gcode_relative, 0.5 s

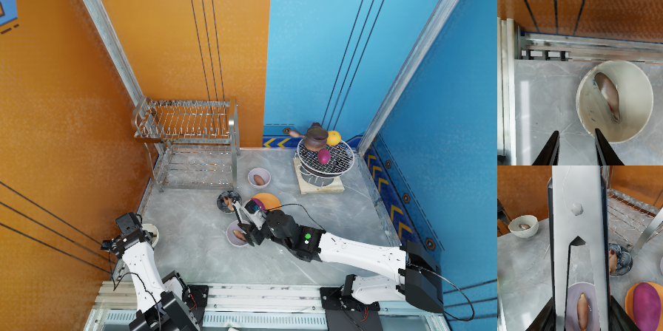R 205 71 215, 51 74 -43, 82 -57 -1, 45. L 133 464 103, 16 42 -89, 98 1 18, 34. Camera -115 45 912, 63 2 -77, 2 -100 -1

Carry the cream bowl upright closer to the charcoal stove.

T1 G91 G1 X9.6 Y18.6 Z-32.4 A15.1 B-10.0 C-0.6 S44.0
T2 G91 G1 X7.2 Y18.5 Z-39.4 A0.1 B0.1 C-0.2 S34.8
